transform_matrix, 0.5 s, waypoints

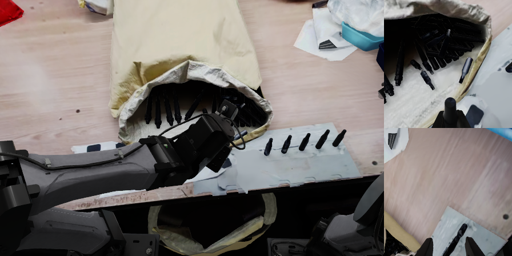R 299 -389 180, 51 -6 -86, -73 -56 -40, 36. L 242 -8 107, 68 -30 -67, -52 -84 -15, 14. Camera -119 -2 717, 54 8 -84, 4 -100 -6
right matrix: 0.456 -0.728 0.513 0.299 -0.828 -0.558 -0.057 -0.389 0.328 -0.398 -0.857 0.180; gripper: 0.036
left matrix: 0.513 -0.523 0.681 0.242 -0.452 -0.839 -0.303 -0.008 0.729 -0.153 -0.667 0.107; gripper: 0.014

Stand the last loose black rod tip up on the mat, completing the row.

right matrix: 0.428 -0.696 0.577 0.312 -0.801 -0.588 -0.115 -0.396 0.419 -0.413 -0.809 0.196
left matrix: 0.352 -0.411 0.841 0.253 -0.099 -0.910 -0.403 -0.093 0.931 0.059 -0.361 0.106; gripper: 0.000
